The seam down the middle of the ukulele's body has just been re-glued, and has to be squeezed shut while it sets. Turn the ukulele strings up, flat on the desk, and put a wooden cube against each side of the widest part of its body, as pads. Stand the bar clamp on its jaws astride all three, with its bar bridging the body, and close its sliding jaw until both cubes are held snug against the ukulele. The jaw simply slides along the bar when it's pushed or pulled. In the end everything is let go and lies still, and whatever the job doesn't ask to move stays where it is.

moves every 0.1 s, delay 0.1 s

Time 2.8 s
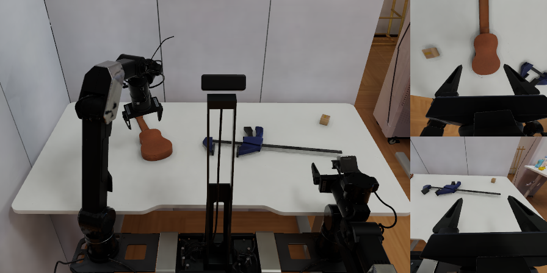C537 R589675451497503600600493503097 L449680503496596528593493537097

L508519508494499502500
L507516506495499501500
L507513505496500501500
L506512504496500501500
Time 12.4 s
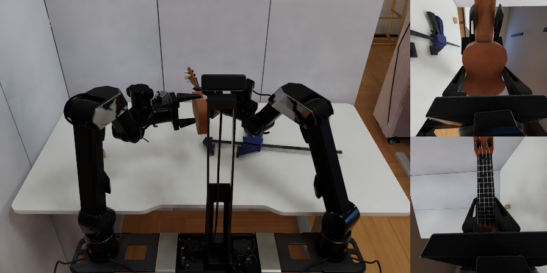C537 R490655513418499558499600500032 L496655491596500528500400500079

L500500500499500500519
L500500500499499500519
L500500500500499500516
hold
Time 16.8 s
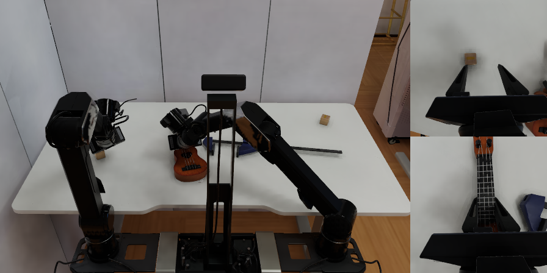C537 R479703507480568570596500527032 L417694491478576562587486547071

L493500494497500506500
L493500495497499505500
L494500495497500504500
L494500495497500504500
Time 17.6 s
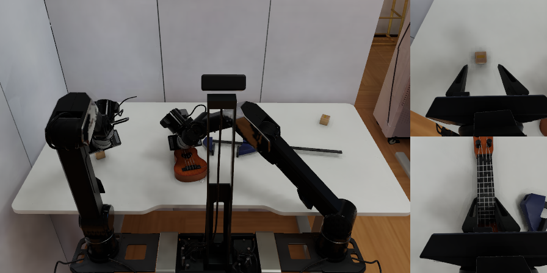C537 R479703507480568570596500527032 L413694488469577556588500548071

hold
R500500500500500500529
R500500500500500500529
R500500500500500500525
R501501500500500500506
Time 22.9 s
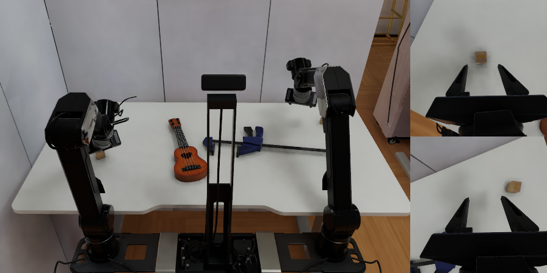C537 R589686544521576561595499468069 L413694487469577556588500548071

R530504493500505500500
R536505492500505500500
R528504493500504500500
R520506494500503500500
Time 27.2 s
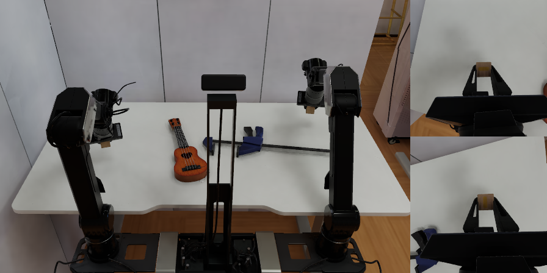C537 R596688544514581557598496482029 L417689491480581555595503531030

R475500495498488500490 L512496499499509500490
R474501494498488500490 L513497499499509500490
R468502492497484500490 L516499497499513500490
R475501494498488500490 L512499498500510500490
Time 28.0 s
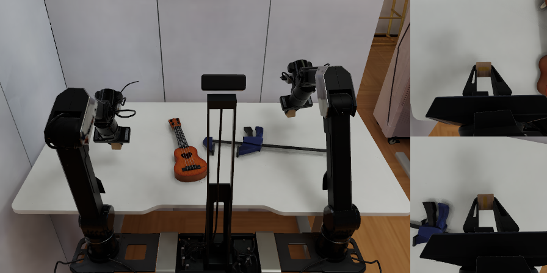C537 R576690538493585553598496520029 L427690489496584554600504501030

R470501488498483500490 L516499496499514500490
R476500491499488500490 L512498497500509500490
R475500489499488500490 L512498496500509499490
R470500486499484500490 L516499495500513499490
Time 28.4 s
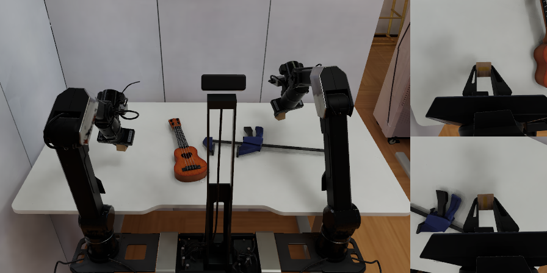C537 R566690535484586549593496537029 L432690488504585552599503487030

R477500489499488501490 L512499496500510500490
R476499487499487501490 L512498496500510499490
R473500484499484500490 L516499494500514499490
R478499487499489500490 L511499495500509499490
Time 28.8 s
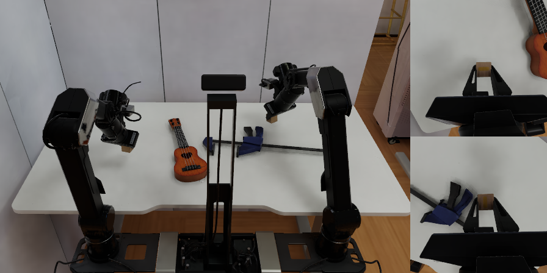C537 R557691530475587543584497554029 L437691487513586550596502471030

R477499486499488501490 L512498495500509499490
R473499482499483501490 L515498493500514499490
R479499486500488501490 L511498495501510499490
R478499484500488501490 L511497495501509499490
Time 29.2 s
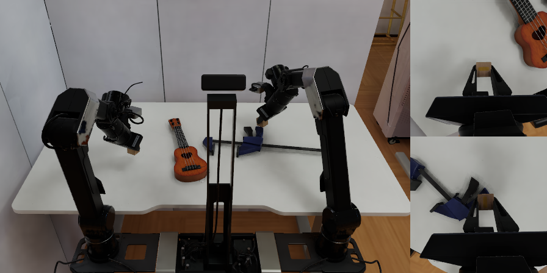C537 R548691524467587536572498569029 L442691484522586546590500457030

R474499481500484501490 L515497492501513499490
R479498485500488501490 L512497494501510499490
R479498483499487502490 L511498494501510499490
R476498479500483502490 L515497492501514498490
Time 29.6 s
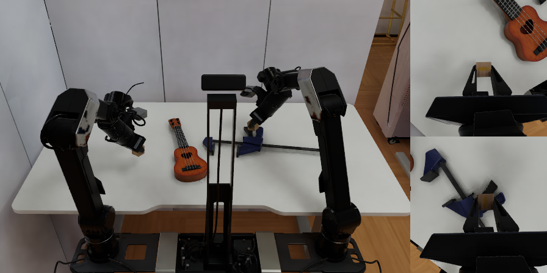C537 R540691518460587530559500581029 L447691482529586543583500445030

R482498484500489501490 L511498494501509499490
R480497481500488501490 L510498493501509499490
R477497477500484502490 L514497491502513498490
R482498482500488502490 L511497493502510498490
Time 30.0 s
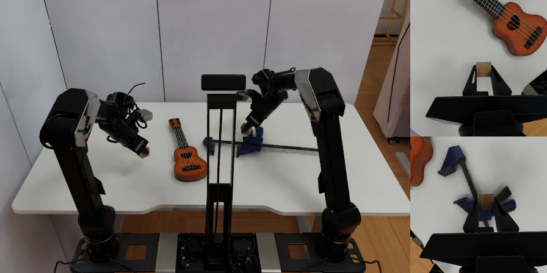C537 R532690512453586521542500591029 L452691480537585539574499433030

R482498480500488502490 L511497492501510498490
R479497476500484503490 L514496490502513498490
R483497481500488502490 L510497493501509499490
R484497480500488502490 L510497492502510498490
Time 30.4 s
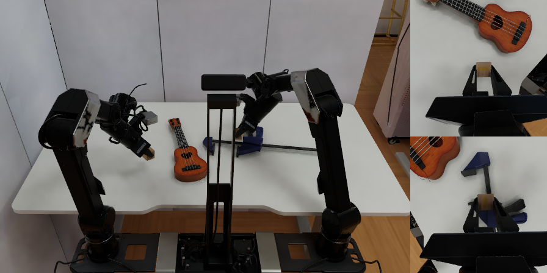C537 R525690504447584512524502597029 L456690477544583533563498422030

R480496474501484503490 L513496489502513497490
R485497479500488503490 L509496492502509498490
R484498478500488503490 L510497492502510498490
R482498474501484504490 L514498490503513497490
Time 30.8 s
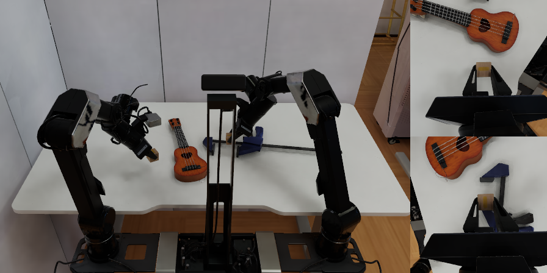C537 R519689496443582502507502600029 L460689474550582528551498414030

R486498479501488503490 L510499492502509498490
R487500478500489503490 L510501492502509498490
R486501477501487503490 L512502492502511497490
R486501477500488503490 L511503492502510497490
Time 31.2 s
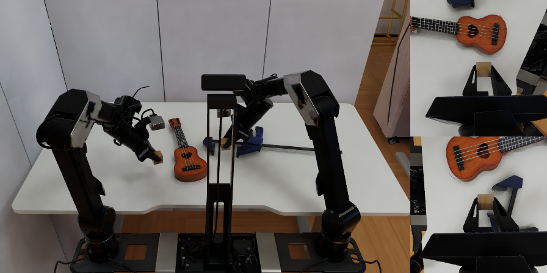C537 R514689487440580493489501599029 L464689470557579523539499408030

R488506484500492502490 L508508495501506498490
R491510489500495502490 L507511497501503499490
R492511491500496502490 L506512497500503499490
R494511492500496501490 L505510497
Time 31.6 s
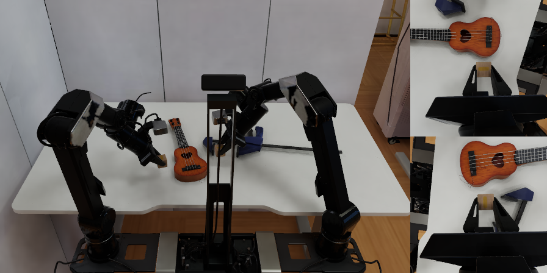C537 R510691482438578486479500598029 L468692469560577520531500405030

R495509493 L504508498
R495507494500498500490 L504506498500502500490
R495506495500498501490 L503506499
R495506495500498501490 L503506499
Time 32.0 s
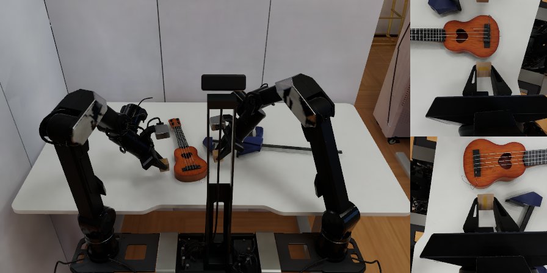C537 R508694479438577484475500597029 L469695468561577519529500404030

R496506495500498501490 L503506499500502500490
R497504496 L502504499
R498502498 L501502500
hold
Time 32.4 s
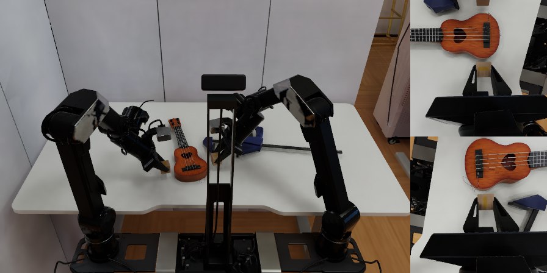C537 R507696478438577483474500596029 L470697468561577517528500404030

hold
hold
hold
hold
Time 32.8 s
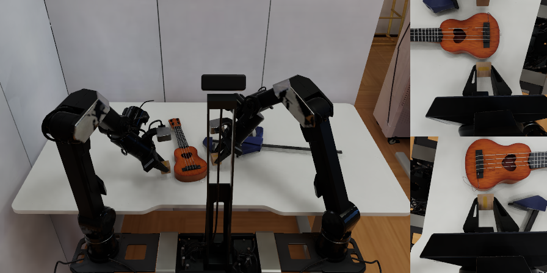C537 R507696478438576483473500596029 L470697468561577517528500404030

hold
R496509499 L504508501
R493518499 L506517502
R493520498 L506520501
R495517498 L504518500
R495509499 L504512500
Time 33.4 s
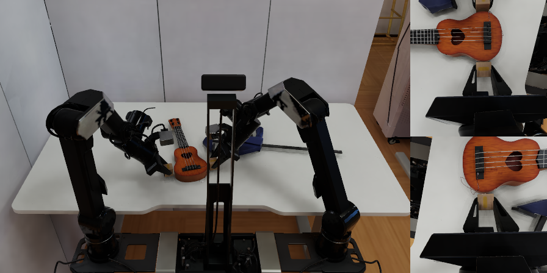C537 R504702478437576483473499596029 L472701469562576518527501404030

R496506499 L503509500
R498503499500500499526 L502505500499499500526
R499502499500500499526 L501503500499499500526
R499502499500500499522 L501501500500500500522
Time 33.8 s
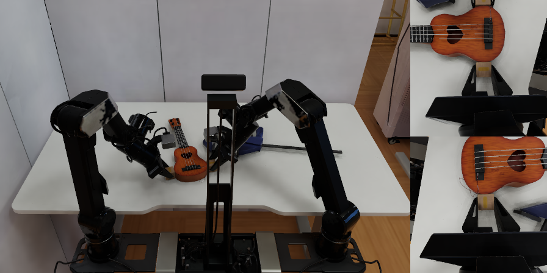C537 R503703477438576483473500596040 L473704469561577518527501404040

R500500500500500500505 L500501500499500500506
hold
hold
hold
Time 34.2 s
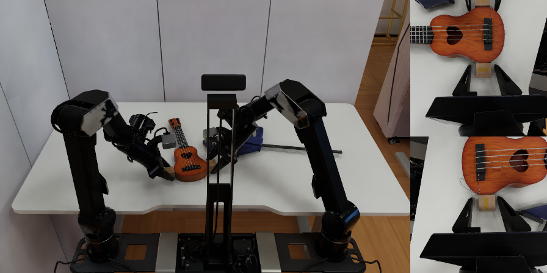C537 R503704477438576482472500596053 L473704469562577518527500404054

R503477504 L495480500
R506453506 L491460500
R511446511501507498500 L490447506500500498515
R515451513500513495500 L490447507499500498515
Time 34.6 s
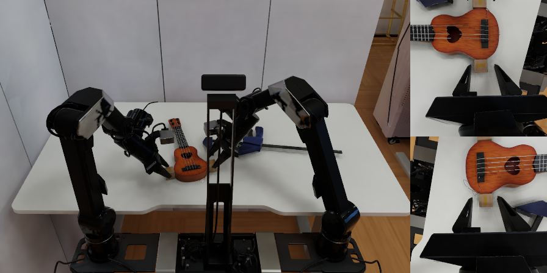C537 R505695478439577482474502597053 L471697467561578513526495404057

R516474512498516493536 L489455509494499498509
R513489513497517493536 L490460511490500497500
R513501512497518492523 L490463512488499496500
R511503512497518493505 L490466512487498495500
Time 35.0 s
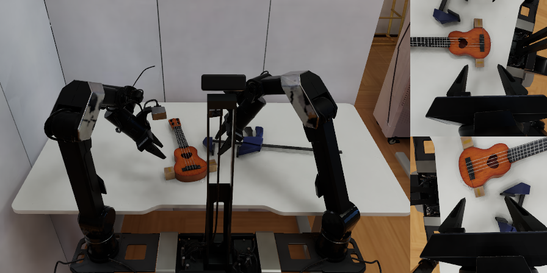C537 R510685483444583493497506600086 L467679469564577505525485404069

R507502507499510496500 L493479509492498497500
R507502507499510497500 L493479507492497496500
R510502510499514495500 L492472503490498494500
R508501508499511496500 L492476506493498496500
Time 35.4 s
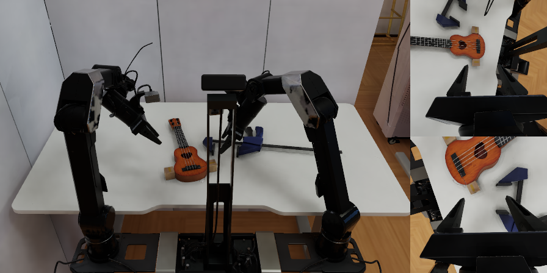C537 R513687486450587500516509598088 L465669470569572496525471408069

R508501508499512497500 L495491506496498499500
R511502511499517496500 L499500503
R513501513499519495500
R513501512500519495500
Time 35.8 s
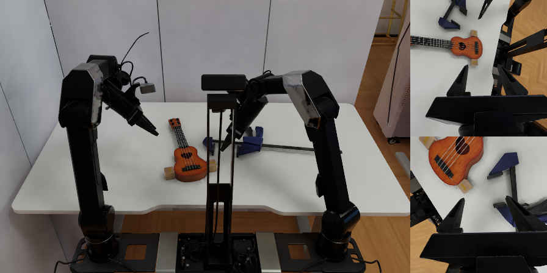C537 R517688490457590508537509592088 L463664472571570494526466410069

R513501512500519496500
R513500511500519497500
R514500512501519497500
R514499512501519497500
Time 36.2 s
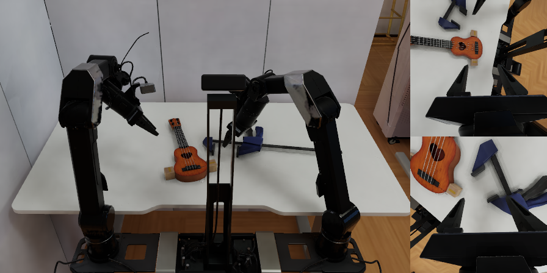C537 R522689495466592519562507578088 L463664472571570494526466410069

R514499511502519498500
R515498511502519498500
R515498510502519498500
R515498511502520499500
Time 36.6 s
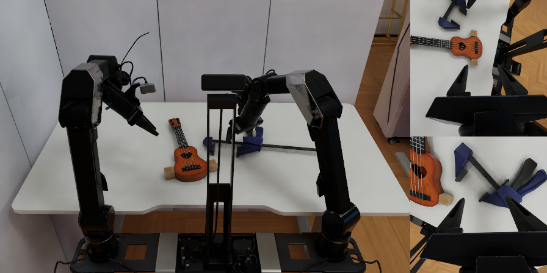C537 R528689499476593529581503558088 L463664472571570493526466410069

R515497510503519499500
R515496510503519499500
R515497510502519500500
R515498511502520500500
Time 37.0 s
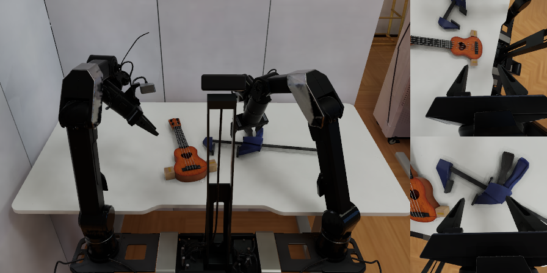C537 R533688503486592537594500534088 L463664472571570493526466410069

R514499513500520500500
R513502513497519500500
R512506513494516500500
R510507511493513499500
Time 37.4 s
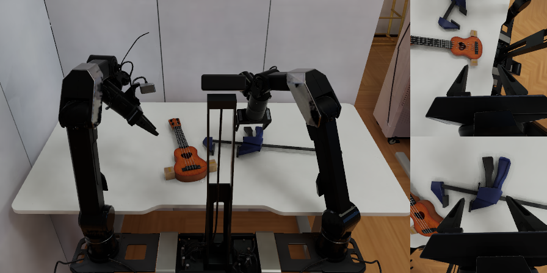C537 R538687508496592539600501507088 L463664472571570493526466410069

R508506510493511499500
R504504507496506500500
R503504504496505501500
R504505502494505501500
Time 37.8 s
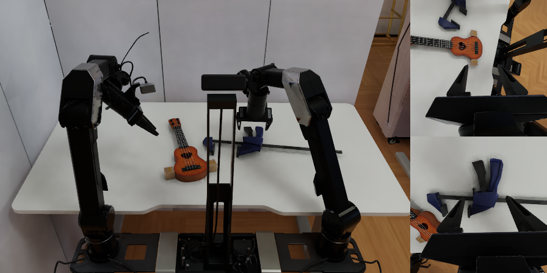C537 R541690511501595532600501494088 L463664472571570493526466410069

R505505504493506500500
R505507504493506500500
R504507504494505500500
R503503502497503500500
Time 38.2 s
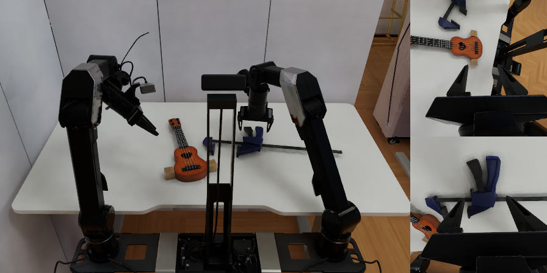C537 R542691512503597523599500487088 L463664472571570493526466410069

R502501501
hold
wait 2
R503511509
R505523518
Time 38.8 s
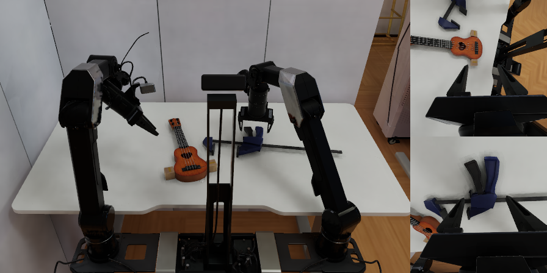C537 R543692513503598522599500485088 L463664472571570493526466410069

R506532517
R504536510
R502525504
R501515502
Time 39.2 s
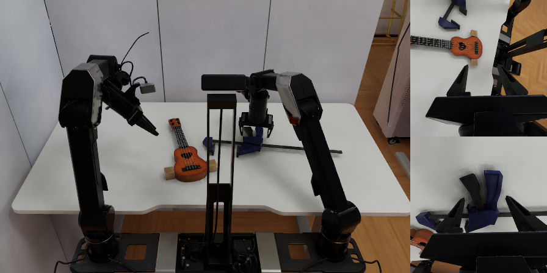C537 R544703518503598521599500484088 L463664472571570493526466410069

R500506501500499500460
R500502500500499500460
R500501500500500500460
R500500501500500500460
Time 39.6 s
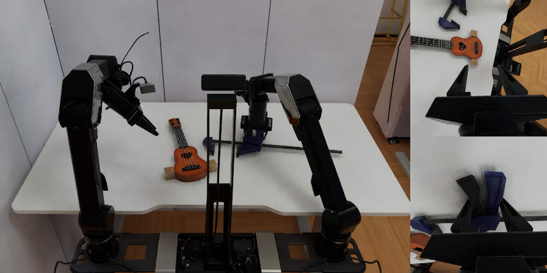C537 R544705518504598521599500485055 L463664472571570493526466410069

R500500501500500500460
R500500500500500500460
R500500501500500500460
R499490500508499499490
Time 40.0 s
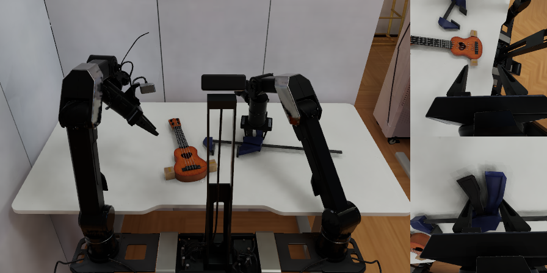C537 R544705518503598521599500485053 L463664472571570493526466410069

R498480500516499497490
R497471497520499496490
R495467494520498497490
R491465495520496499490
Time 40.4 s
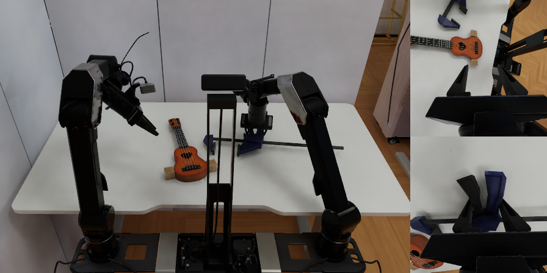C537 R545700518508592539599498486053 L463664472571570493526466410069

R489462496520495499490
R486458496521494499490
R485457495521494499490
R483457492521493500490
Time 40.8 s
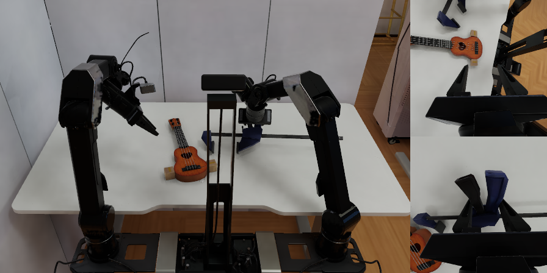C537 R541687517508578562600497491053 L463664472571570494526466410069

R482456491521494501490
R478459487521493502490
R474462484521492503490
R470471479518491503490
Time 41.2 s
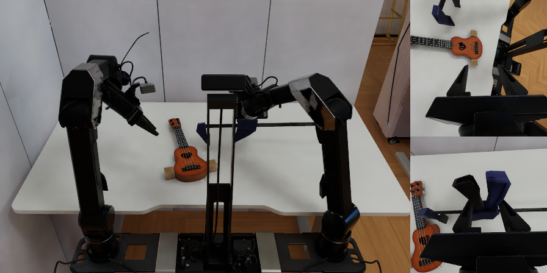C537 R535674513503559580600497499052 L463664472571570494526466410069

R469477477516490503490
R475483481512492503490
R477486479511493504490
R475487476512492504490
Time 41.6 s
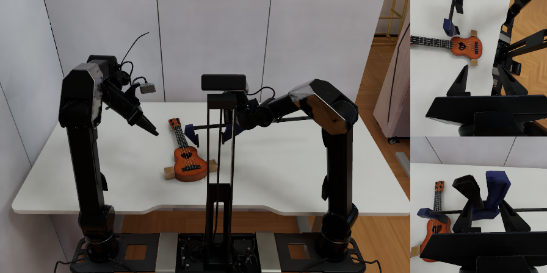C537 R525668506492544589599496510052 L463664472571570494526466410069

R473489474512491505490
R482491483507494504490
R488491485506496504490
R490489485507497504490
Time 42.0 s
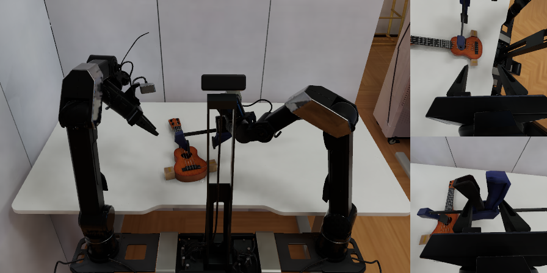C537 R518667498483535592598496519052 L463664472571570494526466410069

R489489483506496505490
R490490486505496505490
R493489490505497504490
R495490491504498504490
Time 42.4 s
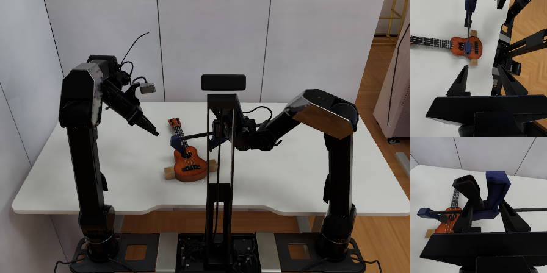C537 R514667493478529593597496524052 L463664472571570494526466410069

R495490492504499504490
R495490493504499504490
R494490493503498504490
R495492493503498504490
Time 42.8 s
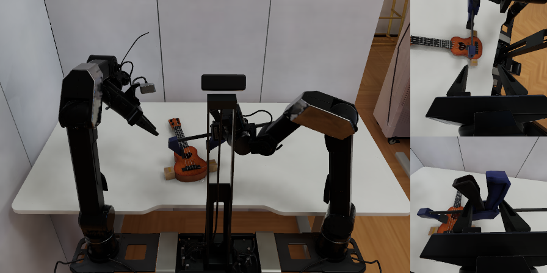C537 R513666490476526593596496526052 L463664472571570494526466410069

R496491495503499504490
R498491498502500504490
R499492499501500503490
R499492500501500503490
